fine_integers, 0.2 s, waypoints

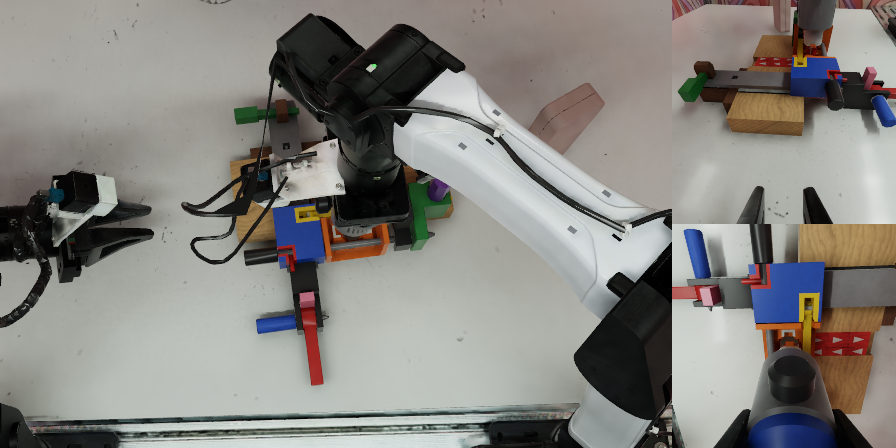R 254 -58 148, 0 2 -100, 99 10 0, 50. L 253 180 77, 18 -91 -36, -98 -19 0, 22. Camera 0 0 854, 31 -5 -95, -3 -100 4
25436,-5824,14786,-20936,-23251,-143,4973,25297,17981,7656,16425,-13533,11266,2217

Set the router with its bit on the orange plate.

25356,-5834,14505,-20941,-23252,-122,677,25298,17951,7743,16368,-13469,11282,2252
